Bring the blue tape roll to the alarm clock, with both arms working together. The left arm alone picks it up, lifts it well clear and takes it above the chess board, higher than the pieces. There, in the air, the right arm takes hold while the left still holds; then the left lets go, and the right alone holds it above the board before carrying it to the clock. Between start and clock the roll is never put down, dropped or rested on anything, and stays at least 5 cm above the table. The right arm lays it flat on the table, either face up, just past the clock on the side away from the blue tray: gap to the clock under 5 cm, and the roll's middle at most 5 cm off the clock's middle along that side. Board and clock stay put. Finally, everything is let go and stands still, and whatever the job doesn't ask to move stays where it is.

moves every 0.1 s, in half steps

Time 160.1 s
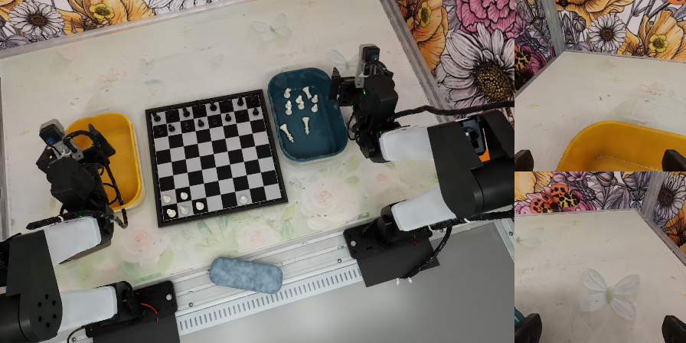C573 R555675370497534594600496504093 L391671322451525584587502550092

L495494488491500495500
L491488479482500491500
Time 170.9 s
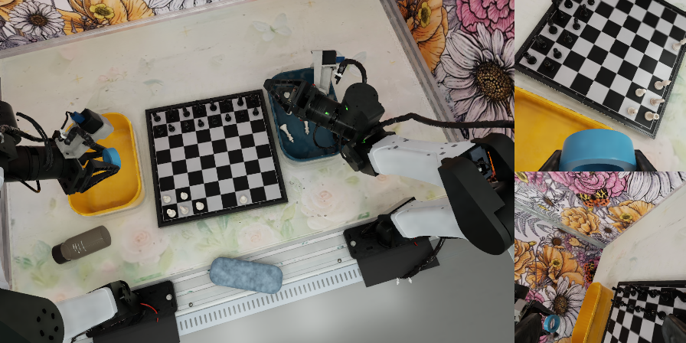C573 R501651341412506547525590535093 L427655302556577531560488421047

R409468448456452532500 L668456592554504448490
R412470449455452527500 L665450593556504447490
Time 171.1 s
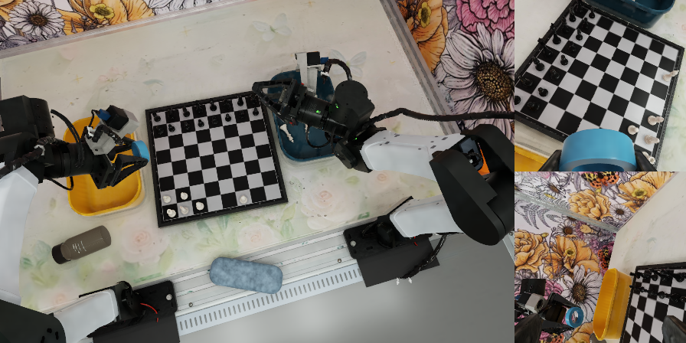C573 R496651339408506539518594528093 L437656305562570534558488419047

R418474451456456523500 L656446588554504448490
R424474452459458520500 L644436587555504451490
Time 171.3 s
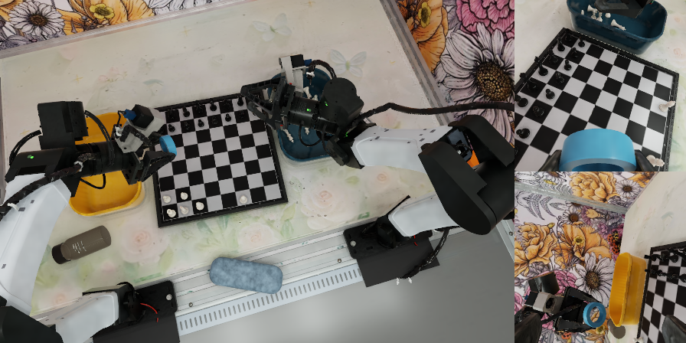C573 R488651334403505526509598515093 L453658310572558538554488417047

R437476458467464516500 L619430580553502457490
R447478465472470513500 L603428570550502460490
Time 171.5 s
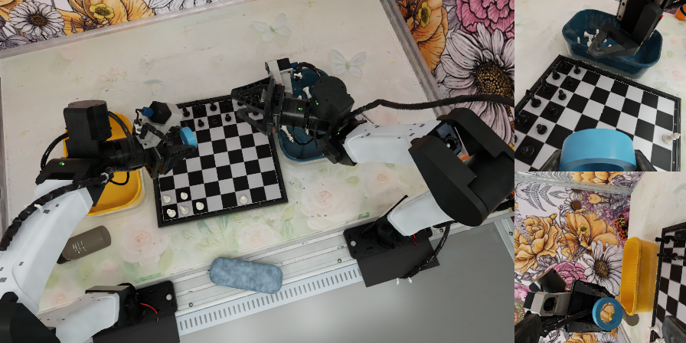C573 R484651332402504519506600508093 L461658314575551542553490416047

R461478475481476509500 L576432556542502468490
R468478481485482508500 L556438544534502474490
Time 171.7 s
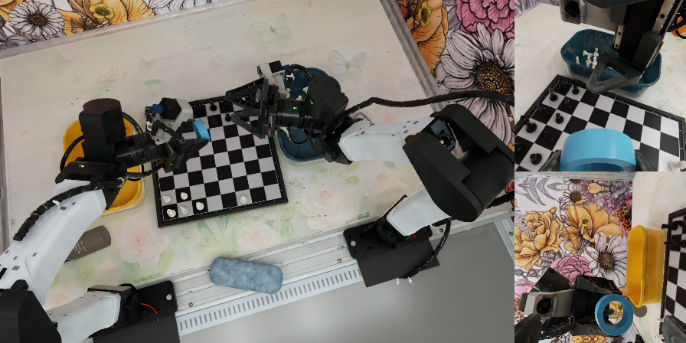C573 R481650330401504512504600500093 L468656318579541545552492415047

R478480488494488507500 L533442532530502481490
R486482492498492506500 L519450520524502488490
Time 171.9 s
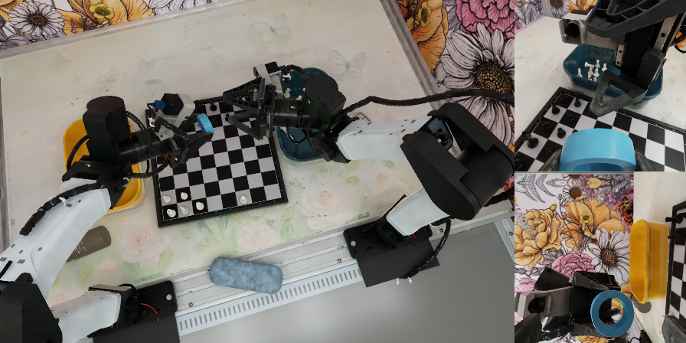C573 R480650329401504509503600497093 L470655320580537546552493415047

R491482495501494504500 L513460512519502491490
R492482500503496505500 L513466506516502494490
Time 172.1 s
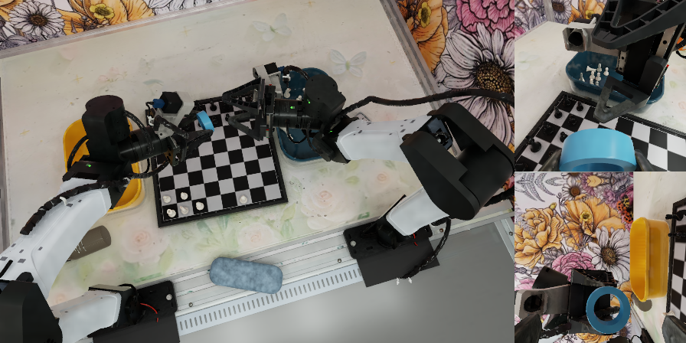C573 R479650328400504508503600496093 L470653321581535548553494415047

R492482500505496505500 L514470504516504494490
R492482500505498505500 L512472503514504495490
